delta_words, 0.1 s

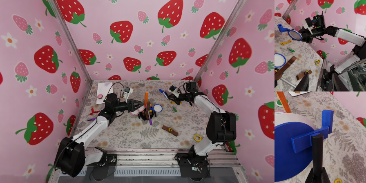R 252 724 526, -68 61 42, 47 -8 88, 11. L 18 595 385, 98 5 19, 17 -70 -69, 39. Camera 886, -1 78 63, 100 1 0

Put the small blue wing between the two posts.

R left 21 up 26 near 37 tipnear 5 ccw 1 tipleft 10 close 11 L right 23 up 16 away 1 tipaway 1 cw 1 tipright 9 close 1
